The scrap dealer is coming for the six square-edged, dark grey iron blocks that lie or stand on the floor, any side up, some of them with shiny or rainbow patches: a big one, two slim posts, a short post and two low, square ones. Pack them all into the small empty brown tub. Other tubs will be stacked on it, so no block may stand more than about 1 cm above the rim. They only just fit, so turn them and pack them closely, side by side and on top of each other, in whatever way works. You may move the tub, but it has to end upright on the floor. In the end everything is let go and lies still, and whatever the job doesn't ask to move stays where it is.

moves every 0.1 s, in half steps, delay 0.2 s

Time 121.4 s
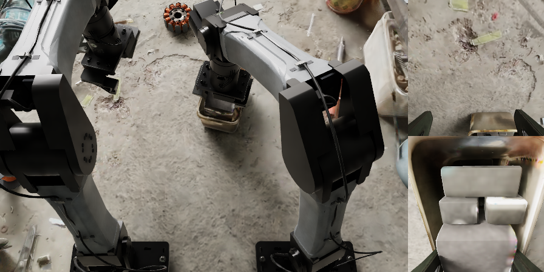C569 R511663332499600500596501471068 L459647338499600500528501596092

R504530496494500498490
R504528496494500498490
R504526496494500498490
R502526496494498498490
R502526496494498498490
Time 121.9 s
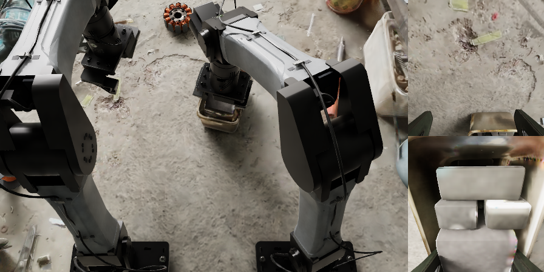C569 R511664332499600500596501471068 L459647338499600500528501596092

R502526496494498498490
R502522496
R502518496
R500508496
R498496498
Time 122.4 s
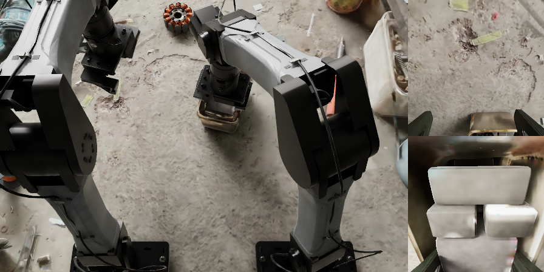C569 R511667332499600499596500471068 L459647338499600500528501596092

R498496498
R498498498
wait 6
R500498498500500500514
R500498498500500500506
hold
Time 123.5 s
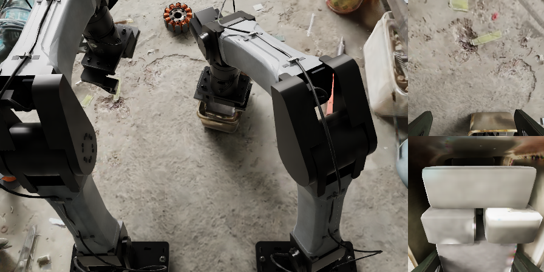C569 R512668332500600498596500471068 L459647338499600500528501596092

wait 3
R504500502
R502494504
R500488506502502500500
R499480508
R499472508
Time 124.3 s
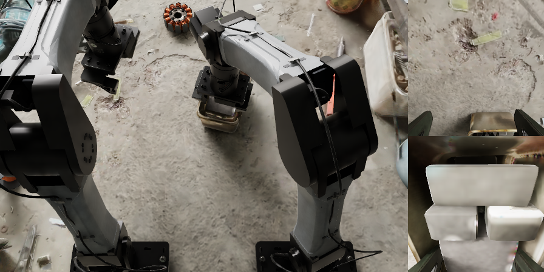C569 R511667332499600497596501471074 L459647338499600500528501596092

R499458508
R499450510
R511440511
R523434510
R551428510504500500518
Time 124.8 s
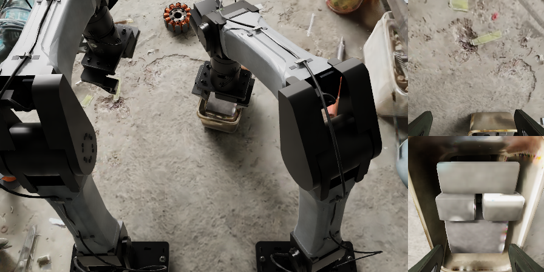C569 R511661331499600497596500471074 L459647338499600500528501596092

R573424511504500500518
R585444512504498500509
R587466512
R587482508
R568494501
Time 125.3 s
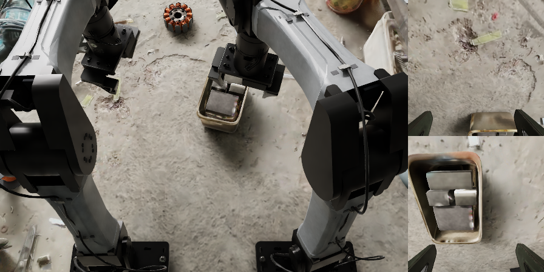C569 R524647332498600498595501469090 L459647338499600500528501596092

R570504495498494498500
R576512490496494498500
R583516486494496498500
R567514489494496498500
R553514490494494498500
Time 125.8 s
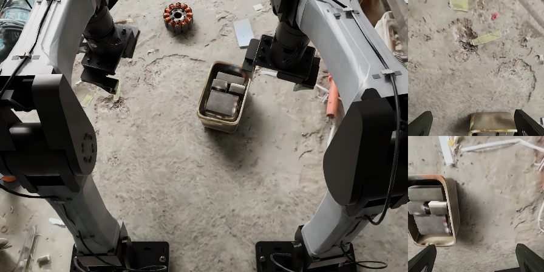C569 R538644333498600501595502469090 L459647338499600500528501596092

R545514491494494498500
R543516489494496498500
R537516487494496498500
R531514488494496498500
R523514490494496500500
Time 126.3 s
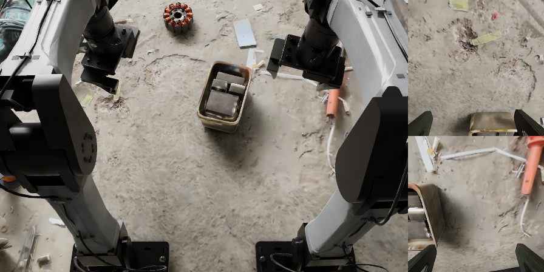C569 R550644333498600500595502470090 L459647338499600500528501596092

R521514490494498500500
R519514491
R519514491
R521514488
R517514489
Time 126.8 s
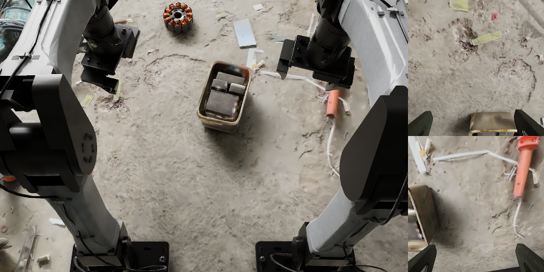C569 R554644333498600500596502471090 L459647338499600500528501596092

R511514489
R505514490
R503514490
R503514490494500500500
R503512492
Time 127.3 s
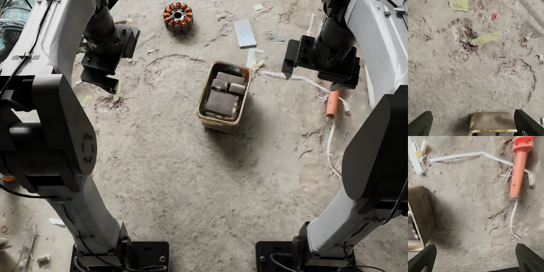C569 R556644333498600500596502471090 L459647338499600500528501596092

R502508494
R500506498
R500506498
R500504500
hold
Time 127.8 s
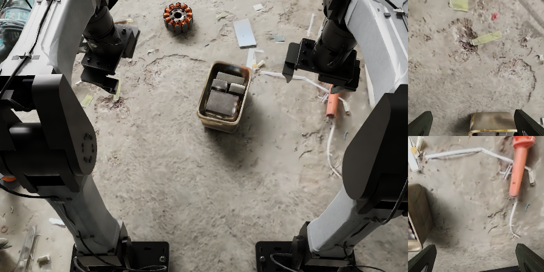C569 R557645332498600498596501471090 L459647338499600500528501596092

hold
hold
hold
hold
hold
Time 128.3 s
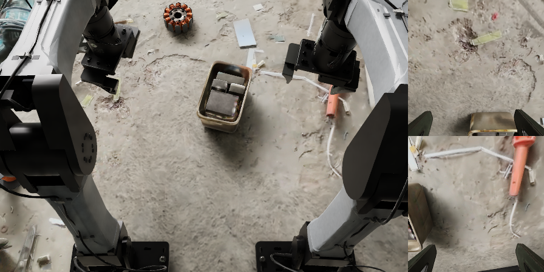C569 R557645331498600498596501471090 L459647338499600500528501596092

hold
hold
hold
hold
hold
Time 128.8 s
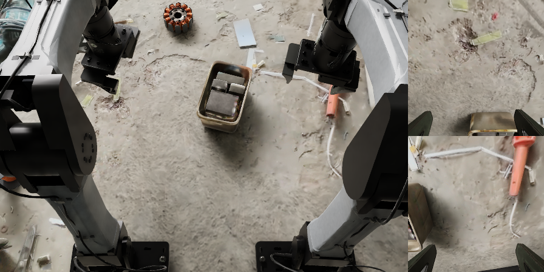C569 R557645331498600498596501471090 L459647338499600500528501596092

hold
hold
hold
hold
hold
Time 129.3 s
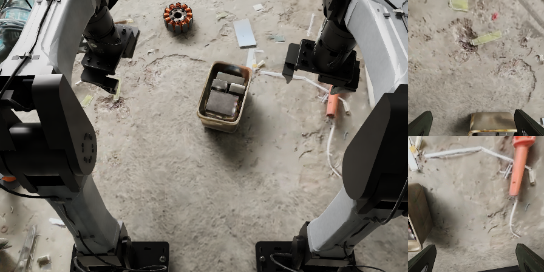C569 R557645331498600498596501471090 L459647338499600500528501596092

done
